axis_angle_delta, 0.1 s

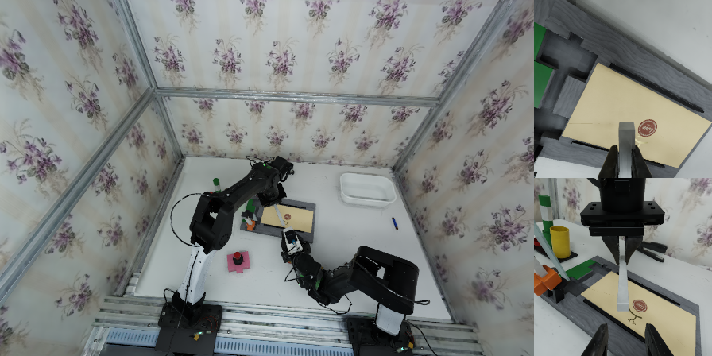R 274 0 114, 93 34 -12, 36 -91 21, 29. L 415 57 100, 20 -15 -97, 37 -90 21, 12. Camera -127 58 889, 65 4 -76, 7 -100 1

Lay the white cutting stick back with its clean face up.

right position: 0.9 -0.6 -0.6; rotation: -0.24 0.97 -0.04 6.6; gripper: 3.0
left position: 1.7 1.8 0.2; rotation: -0.41 -0.56 -0.72 0.4; gripper: 0.8
